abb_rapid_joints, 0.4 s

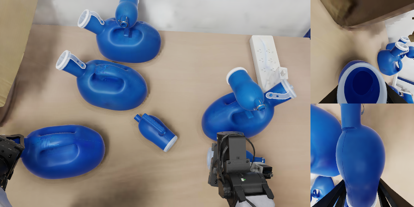R joints 5 51 28 -38 10 99, 221 -200 67, 49 -12 -86, -86 7 -50, 61. L joints 55 63 37 -34 39 -18, 225 345 114, 73 -4 -68, 60 -45 66, 54. Camera -16 14 853, 46 -3 -89, 2 -100 5
T_ROB_R: MoveAbsJ [5.3,50.7,27.9,-37.6,10.0,98.7], vmax, fine, tool0;
T_ROB_R: g_MoveTo 60.6;
T_ROB_L: MoveAbsJ [54.8,62.6,36.9,-33.9,38.8,-17.8], vmax, fine, tool0;
T_ROB_L: g_MoveTo 53.7;

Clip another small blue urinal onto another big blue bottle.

T_ROB_R: MoveAbsJ [8.1,50.1,30.5,-40.7,10.1,98.9], vmax, fine, tool0;
T_ROB_R: g_MoveTo 20.2;
T_ROB_L: MoveAbsJ [55.1,62.9,37.0,-34.6,38.7,-16.5], vmax, fine, tool0;
T_ROB_L: g_MoveTo 12.7;
